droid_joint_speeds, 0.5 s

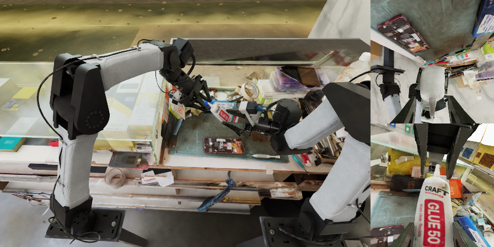R joints 6 109 29 69 -62 -28, 340 -124 121, 36 93 -9, 90 -32 30, 49. L joints -32 125 112 -57 44 -107, 357 -46 167, -14 -72 -68, 93 -33 15, 43. Camera -72 1 573, 64 5 -77, 5 -100 -2

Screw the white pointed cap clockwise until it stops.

[0.00, 0.00, 0.00, 0.00, 0.00, 0.00, 0.59, 0.00, -0.01, -0.02, 0.02, 0.01, 0.00, 0.52]
